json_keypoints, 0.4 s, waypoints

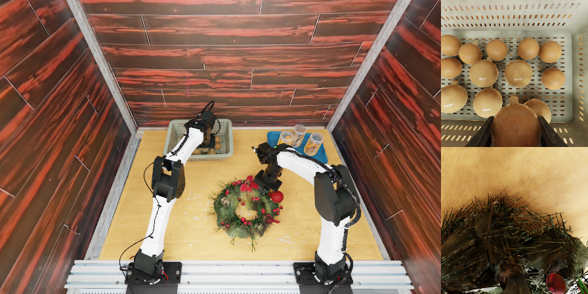R 296 -120 67, -18 18 -97, -62 -79 -3, 0. L 551 143 97, 45 4 -89, 4 -100 -3, 48. Camera -126 55 892, 64 1 -77, 0 -100 -1
{"right": {"points": [317.7, -141.8, 183.5, 302.6, -112.5, 67.7, 290.3, -128.3, 67.0]}, "left": {"points": [496.7, 137.2, 203.5, 552.3, 108.9, 95.5, 549.9, 176.3, 97.7]}}

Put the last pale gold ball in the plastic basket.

{"right": {"points": [319.1, -143.5, 155.6, 302.9, -120.6, 38.4, 290.4, -137.0, 38.8]}, "left": {"points": [511.2, 138.6, 176.9, 567.8, 109.9, 70.5, 566.0, 171.7, 70.8]}}
